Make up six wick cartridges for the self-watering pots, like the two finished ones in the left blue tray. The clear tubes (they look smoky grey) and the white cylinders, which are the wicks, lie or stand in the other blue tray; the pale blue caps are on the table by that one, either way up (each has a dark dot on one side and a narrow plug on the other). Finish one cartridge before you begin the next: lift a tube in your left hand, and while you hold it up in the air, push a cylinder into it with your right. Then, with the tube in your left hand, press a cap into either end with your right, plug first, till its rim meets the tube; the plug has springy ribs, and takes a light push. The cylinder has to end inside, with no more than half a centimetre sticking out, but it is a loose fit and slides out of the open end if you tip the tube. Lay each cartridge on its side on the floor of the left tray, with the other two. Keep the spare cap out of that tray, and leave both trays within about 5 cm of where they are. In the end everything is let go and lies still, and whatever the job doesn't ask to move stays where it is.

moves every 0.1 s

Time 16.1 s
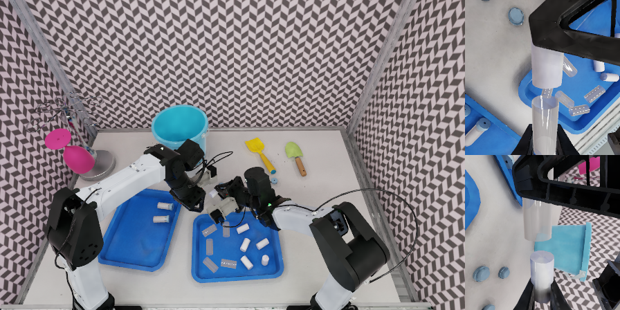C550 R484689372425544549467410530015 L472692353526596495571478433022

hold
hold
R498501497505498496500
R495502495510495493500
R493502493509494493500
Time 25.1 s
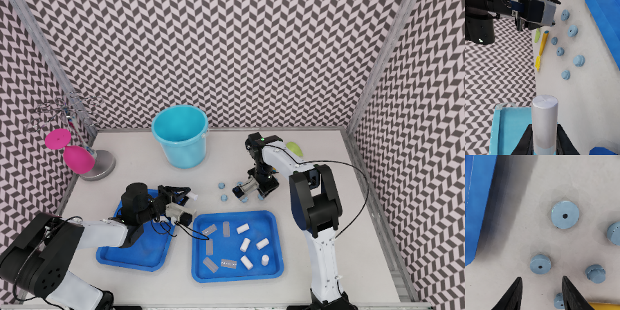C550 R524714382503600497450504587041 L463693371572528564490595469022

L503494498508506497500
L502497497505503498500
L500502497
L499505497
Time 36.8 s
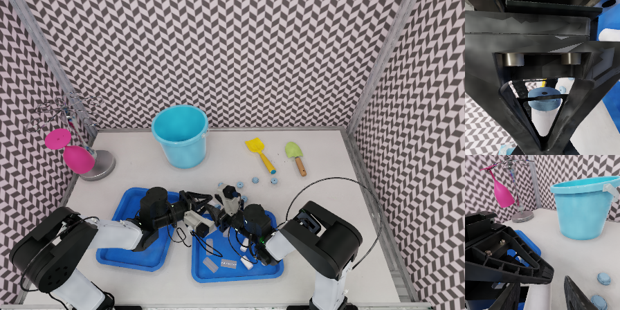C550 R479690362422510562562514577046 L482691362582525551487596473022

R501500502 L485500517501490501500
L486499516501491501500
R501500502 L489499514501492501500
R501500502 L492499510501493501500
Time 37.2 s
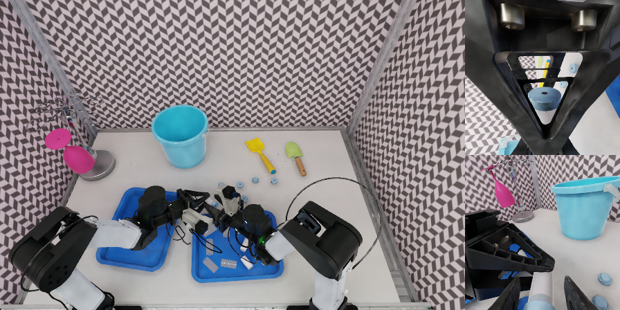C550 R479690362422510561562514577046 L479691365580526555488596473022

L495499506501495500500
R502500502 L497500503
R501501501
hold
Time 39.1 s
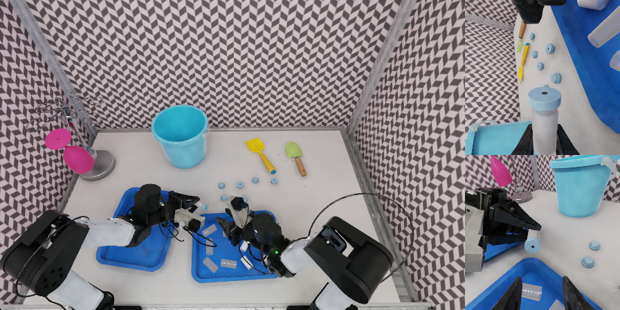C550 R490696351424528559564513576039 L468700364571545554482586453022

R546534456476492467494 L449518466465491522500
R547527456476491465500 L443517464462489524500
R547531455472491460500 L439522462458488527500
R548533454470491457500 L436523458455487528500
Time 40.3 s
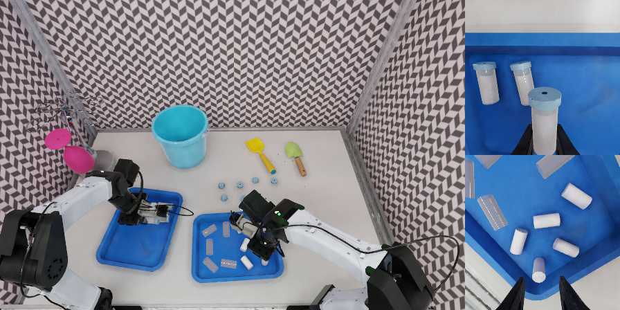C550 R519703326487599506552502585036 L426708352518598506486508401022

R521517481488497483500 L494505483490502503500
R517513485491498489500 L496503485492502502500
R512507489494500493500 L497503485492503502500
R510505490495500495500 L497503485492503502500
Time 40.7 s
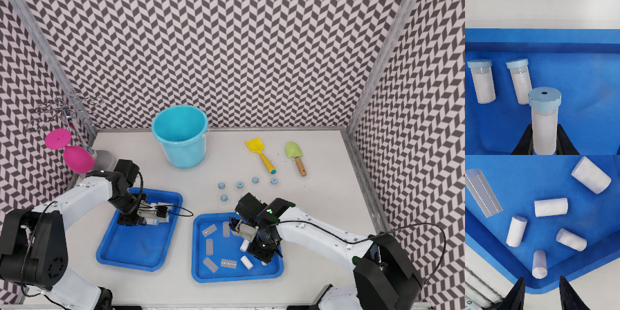C550 R522706325495600501550502586036 L426709351517598505486508401022

R510505490495500495500 L497503485492502502500
R509505490495500496500 L498503485492502502500
R509505490495500496500 L498502487493502501500
R509505490495500496500 L499500491495502501500
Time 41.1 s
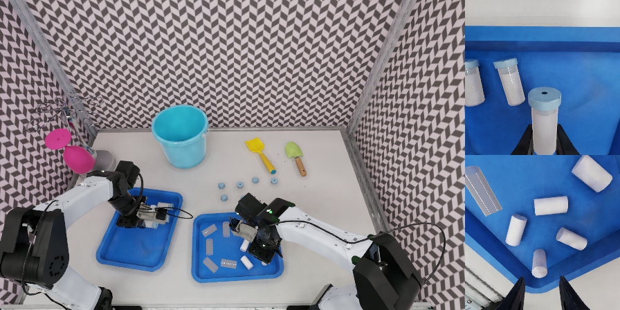C550 R522706324496600501550501586036 L425709349516599501486503401022

R508504491495500496500 L500499495497502500500
R507504493496500497500 L500498499
R505503495497500498500 L501498501
R503502497
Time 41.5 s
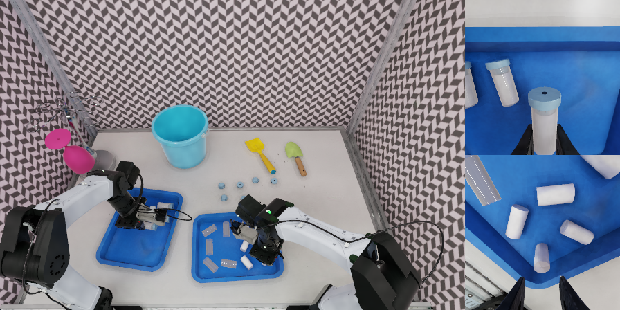C550 R524707322499600497550503586036 L425709347516599497484500401022

hold
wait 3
R497502503502500501500 L501502504
R495504505502500502500 L501504506502500499500
R495509505503500502500 L500509508
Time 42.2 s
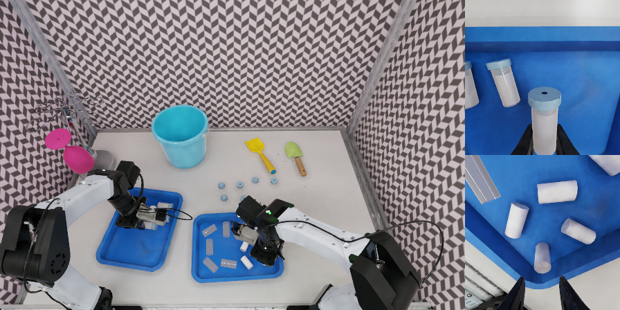C550 R524708322499600497550503586036 L425710348516599497484500401022

R495513505503501502500 L500513509503500499500
R498517503502501501500 L500518507
R499519502501501501500 L499521504
R498515502 L499523499
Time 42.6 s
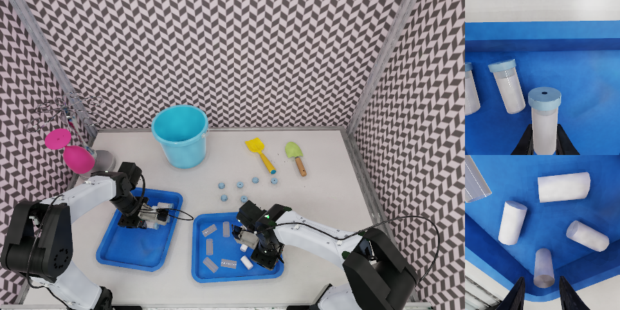C550 R525714321501600496550503586036 L425714350516599499483501401022

R498510503501501501500 L499523497499499500500
R496504505 L499519496
R496501505 L499515497
R496500504 L499511497
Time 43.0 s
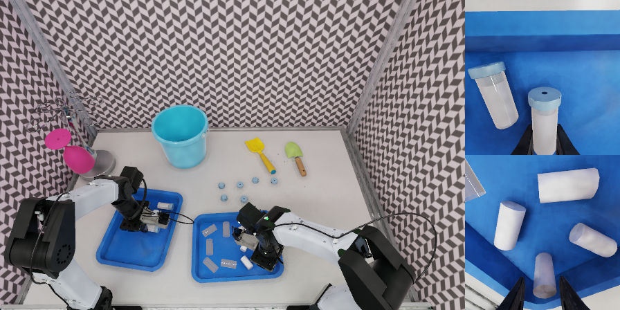C550 R525716321501600496550503586036 L425718349516599498483501401022

R497500504 L499508498
R497500504 L499506497
R497500503 L499506496
R497500503 L499506496
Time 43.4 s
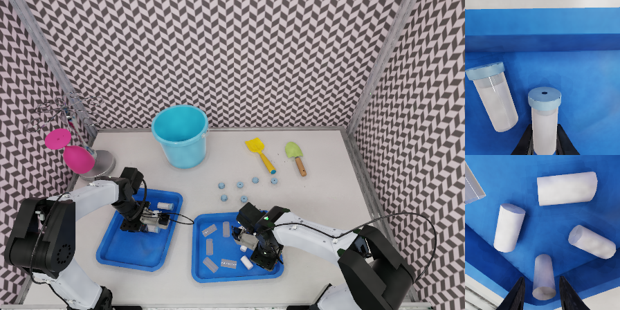C550 R525716321500600496550503586036 L425719349516599498483501401022

R498499502 L499505497
L499502499
hold
hold
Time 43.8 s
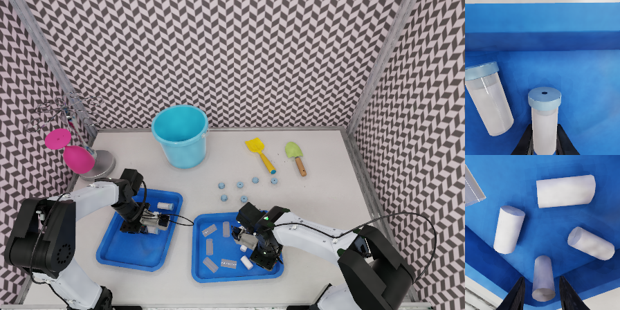C550 R525716322500600497550503586036 L425720348516599498484501401022

hold
hold
R500499501500500500478 L500500499499500500516
R500499501500500500478 L500500500499500500516
R499499501500500500488 L500500500499500500511
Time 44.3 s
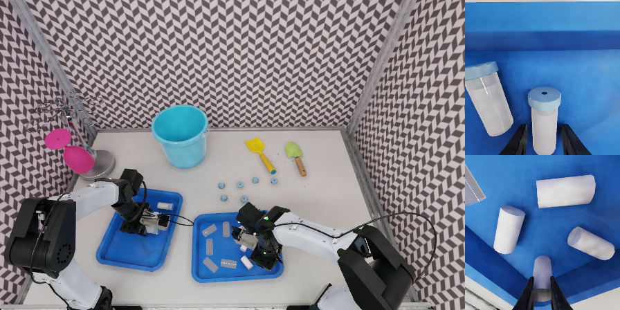C550 R525716322500600497550503586016 L424720348516599498484501401037

R499499500
hold
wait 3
R502500498 L500499499
R505500496498500498500 L500499498
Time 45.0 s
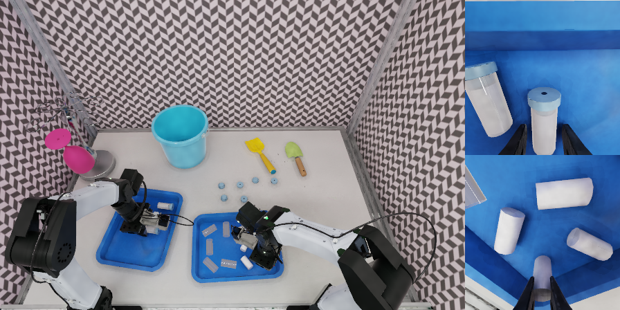C550 R524715322499600497550503586016 L424720348516599498484500401037

R504495495 L500497495498500500500
R503489495498499499500 L499494491496500500500
R492478505502499507500 L499485492496499500500
R484469514507499515500 L500476495497497500500
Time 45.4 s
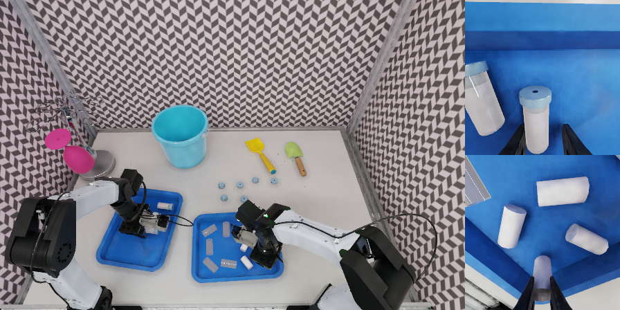C550 R524712322498600497551503586016 L424719346515599494484496401037

R479462525514501527500 L508467500501495500500
R478459533519503535500 L515462501504493500500
R480462539522504540500 L533466494505493500500
R480467540524504542500 L549473487505493499500
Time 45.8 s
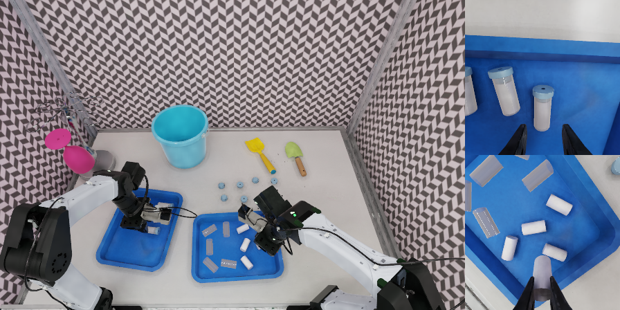C550 R521701332473595515556504583016 L428711347515599496489498401037

R480466543526503544500 L565484476503495500500
R478459547530503546500 L573491470502495500500
R480455548533503546500 L574496468502495500500
R484453547535504545500 L572497471503494500500
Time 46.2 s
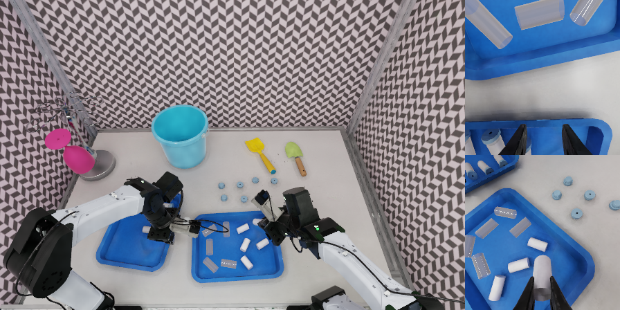C550 R520695346440568542564510576016 L454708335515599495484497401037

R488464537529504539500 L571498476504494500500
R490471529524503533500 L574499479504494499500
R491479519518501525500 L575499480505496498500
R492484512513500518500 L575500481506497497500
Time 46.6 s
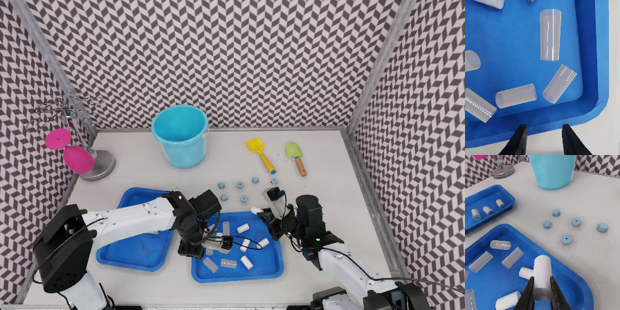C550 R519695353430546554567517572016 L474708325513599494483496402037

R493482508511498512500 L564503485506498496500
R494481505510498508500 L553506489505498496500
R496483503509498506500 L532507496504498497500
R497487500507498504500 L519506501504498498500
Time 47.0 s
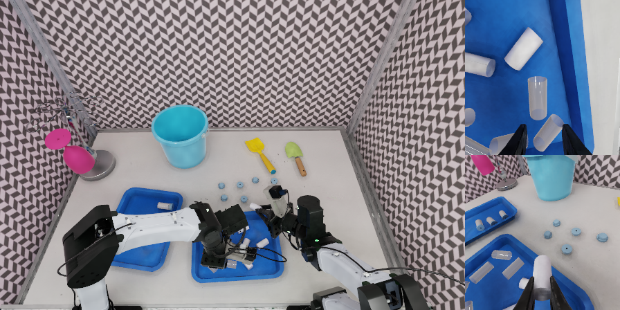C550 R518693355427538557566518573016 L490711319513599494481497402037

R498491499506498503500 L511502504505498497500
R498493498505498503500 L510499505505499497500
R498493499505498502500 L509498504505500497500
R499493500504499502500 L508498503504500497500
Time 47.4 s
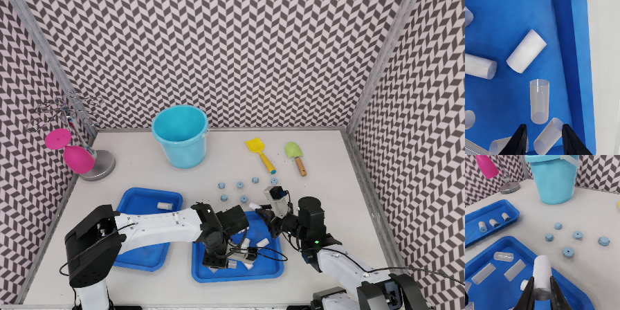C550 R517692355425534557565517574016 L490712319513599495483497401037

R499495500 L508498503504500497500
R500497500 L508498503504500497500
L507498502504500498500
L504498502
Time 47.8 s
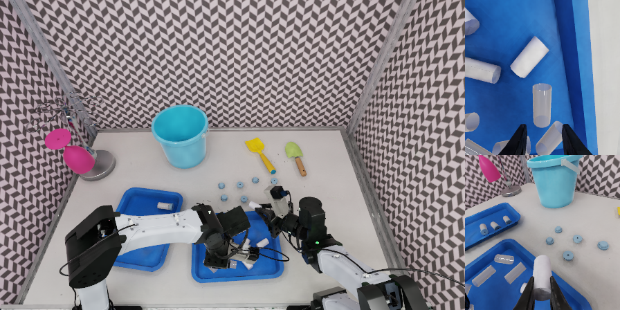C550 R517690355425532558564516575016 L492712319514599498483500401037

L502498502
hold
hold
hold
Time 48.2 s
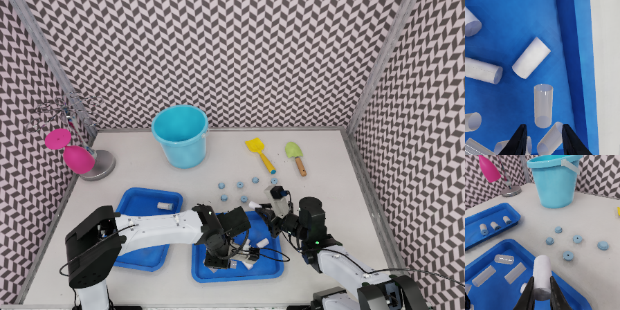C550 R517690355425532558564516575016 L492712320514599499483501401037

hold
L502501501500500499500
L504502502501501498500
L504508502
L503514501
L499521500
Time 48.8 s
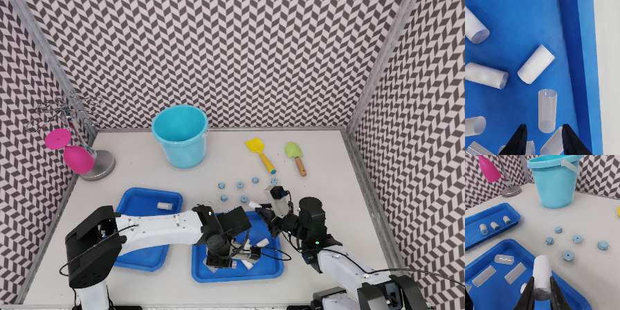C550 R517690355425532558564516575016 L494713321517599500483503401037

L496525498498501502500
L495524498498501503500
L496520498498501503500
L496514499
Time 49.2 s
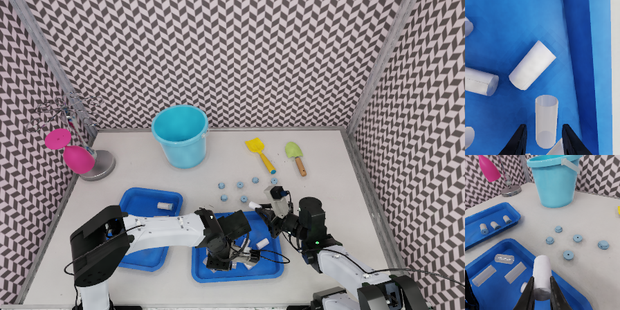C550 R517691355425532557564517575016 L493717320516599500483502401037

L496511499
L496509498
L495509498498501502500
L494509498498501502500
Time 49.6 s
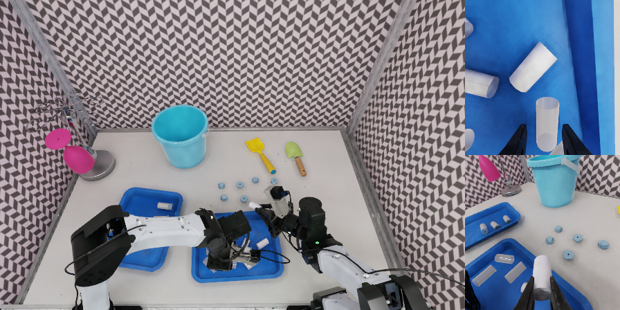C550 R517691355425533557564517575016 L493718320516599500483502401037

L495508498
L497505497
L500502499
hold
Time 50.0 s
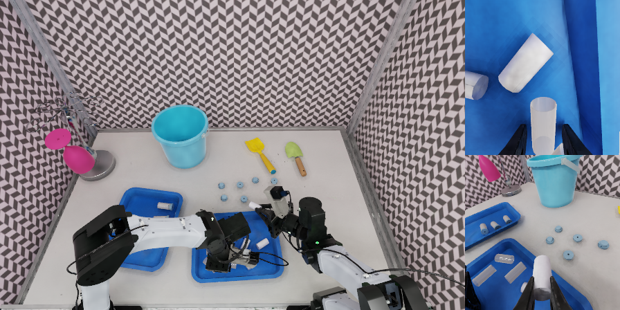C550 R517691355425533557564517575016 L492720320514599499482501402037

hold
hold
hold
L500500500500500500479
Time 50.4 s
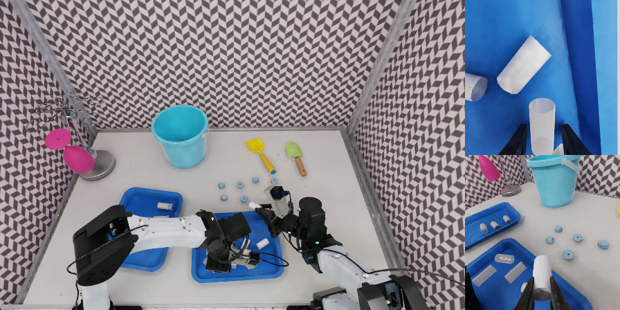C550 R517691355425533557564517575016 L493720319515599498482501402033

L500500500500500500479
L500500500500500500489
L500500500500500500495
L500500500500500500495
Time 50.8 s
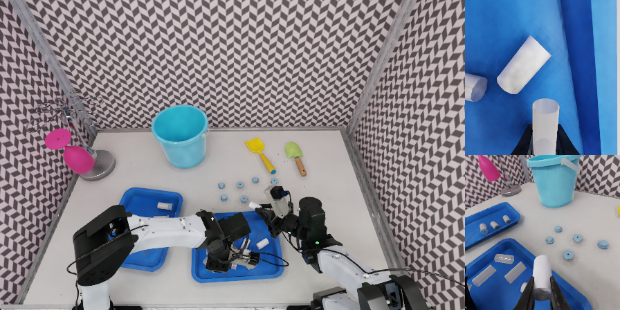C550 R517691355425533557564517575016 L493720319515599498482501402022

L500500500500500500495
L498500499500500501505
L495501498499500502500
L496495500500501502500
L498489502501501501500
L503477511507504497500
L509466520513506492500
L511452535523509484500
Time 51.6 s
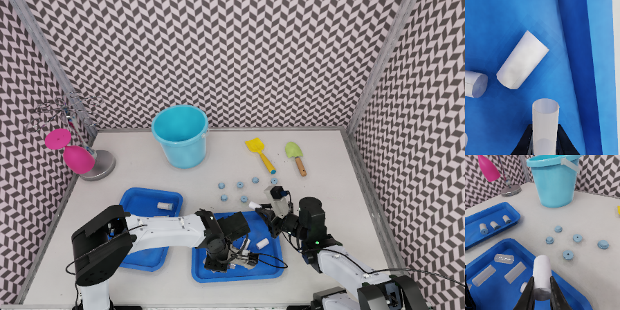C550 R517691355425533557564517575016 L492718321515599500477504403022

L511442547531511477500
L500444553537513474500
L492451555540513475500
R502495505502502501500 L491455555543514474500
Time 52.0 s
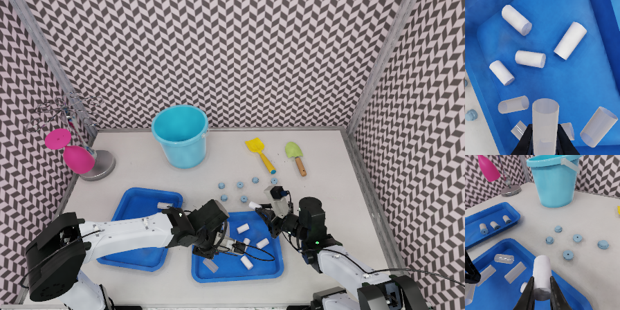C550 R517691355425533558564517575016 L488707333537589524471536411022

R504490509504505502500 L497450556545515472500
R498482513508508505500 L498442557548516469500
R491474516512511508500 L499434557551517467500
R470476509513510512500 L493437554550516469500
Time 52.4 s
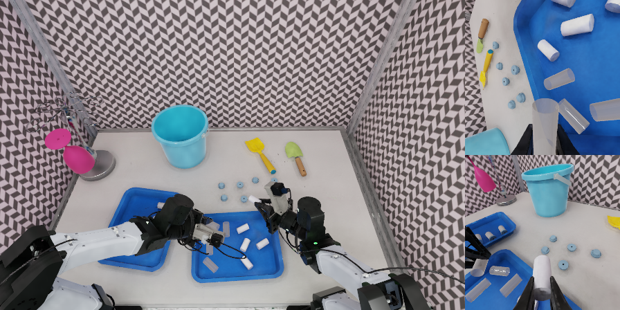C550 R515685358427525564568514572016 L480701349559565547474571434022

R454482501512508515500 L488441551549515472500
R438501491506504514500 L487450544542513477500
R433510488503502512500 L488461538536511481500
R444509495502503509500 L494471527527509486500
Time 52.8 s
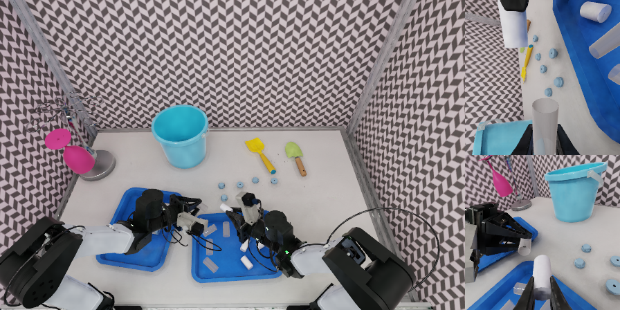C550 R491692352422521559563519576016 L471698363571538559485590460022

R456498505504504509500 L497476519520507490500
R476486514506506509500 L502474510515505492500
R488487514505505507500 L504475505512504494500
R497493508503504504500 L505479502509503495500
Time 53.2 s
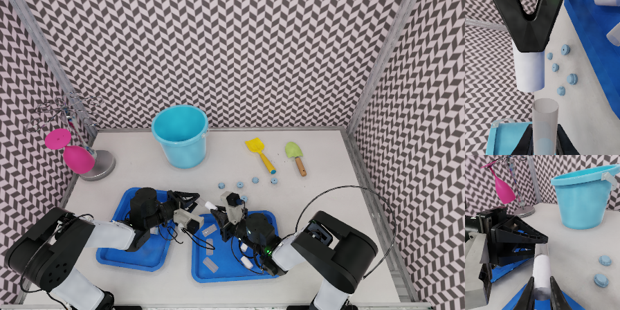C550 R482690355423514563564520574016 L470695366576528559488595470022

R498497503502502502500 L503484502507502496500
L502487502505501497500
R499502499 L501489502504500497500
R499503498 L501491502503500498500
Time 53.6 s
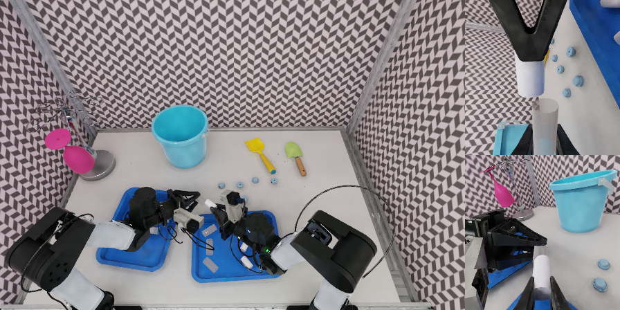C550 R482689356424512564565520574016 L471693367577525559489596473022

R499504498 L501493502
R500503498 L500495501
R501502499 L500496501
L500497501
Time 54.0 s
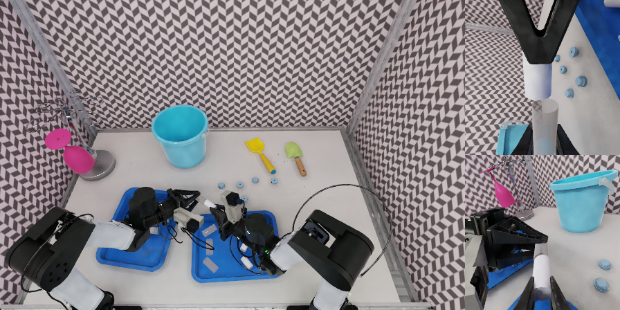C550 R482689356424511564565520574016 L471692367577524559490596475022

R501502499 L500497501
R501503499 L500497501
R501504499 L500497501
R501504499 L500497501
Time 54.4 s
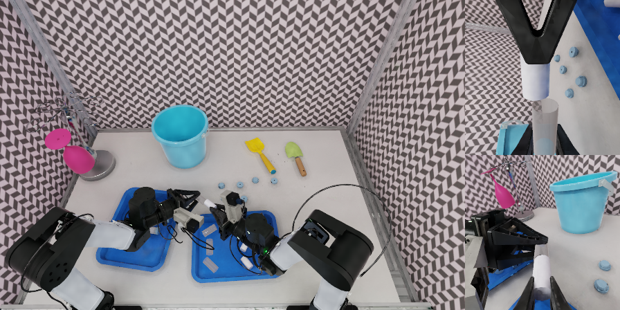C550 R482689356424511564565520574016 L471692367577524559490596475022

R501503499 L500497501
R501502499 L500498501
hold
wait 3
L502500500497498497500
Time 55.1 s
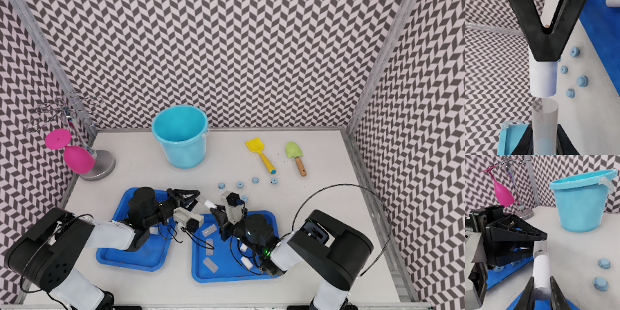C550 R482690355424512564565520573016 L471692367577523559490596475022

L504500499493497495500
L505500498494498495500
L505500498496499497500
L507500496
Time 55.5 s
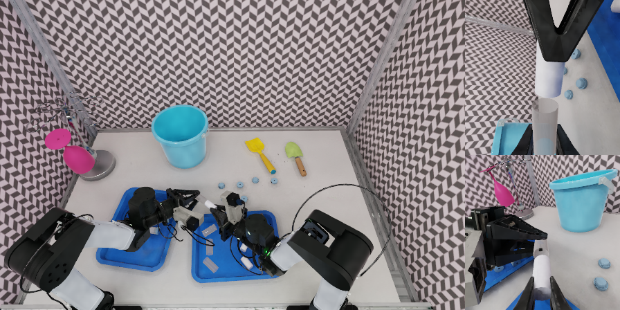C550 R482690355424512564565520573016 L471692367577523559495595469022

L509500495
L509500494500501500500
L508500494500502500500
L508500495
